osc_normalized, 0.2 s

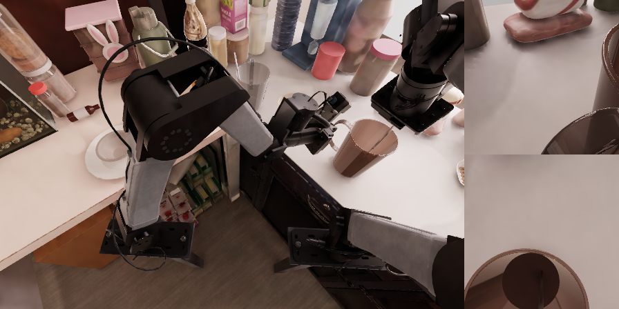R 225 -321 198, 24 -41 -88, -84 -54 2, 3. L 286 -236 92, 42 -85 -33, -90 -44 0, 9. Camera -83 3 553, 52 4 -86, 5 -100 -2

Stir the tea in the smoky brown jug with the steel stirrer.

[0.023, 0.177, -0.008, 0.010, 0.054, 0.196, 1.00, 0.000, 0.000, 0.000, 0.000, 0.000, 0.000, 0.94]
